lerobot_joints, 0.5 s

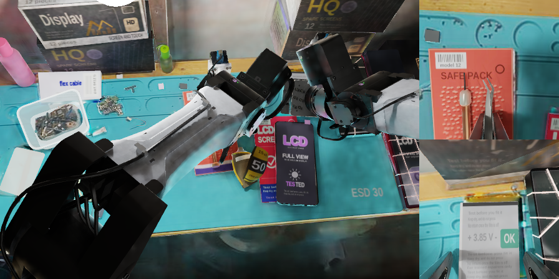R joints 25 113 66 -17 16 28, 418 -165 18, 50 -6 -86, -12 -99 0, 79. L joints -44 126 92 -41 -16 -45, 376 16 23, 37 3 -93, 6 -100 -1, 11. Camera 107 92 653, 34 -8 -94, -9 -99 5
{"right_j1.pos": 24.8, "right_j2.pos": 113.2, "right_j3.pos": 66.3, "right_j4.pos": -16.9, "right_j5.pos": 15.6, "right_j6.pos": 28.3, "right_grip.pos": 84, "left_j1.pos": -44.0, "left_j2.pos": 126.2, "left_j3.pos": 92.5, "left_j4.pos": -41.3, "left_j5.pos": -16.2, "left_j6.pos": -45.0, "left_grip.pos": 11}

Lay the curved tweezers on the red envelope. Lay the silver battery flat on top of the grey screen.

{"right_j1.pos": 24.8, "right_j2.pos": 113.8, "right_j3.pos": 66.3, "right_j4.pos": -17.7, "right_j5.pos": 15.7, "right_j6.pos": 28.3, "right_grip.pos": 82, "left_j1.pos": -44.3, "left_j2.pos": 127.2, "left_j3.pos": 93.7, "left_j4.pos": -40.7, "left_j5.pos": -18.2, "left_j6.pos": -45.7, "left_grip.pos": 4}
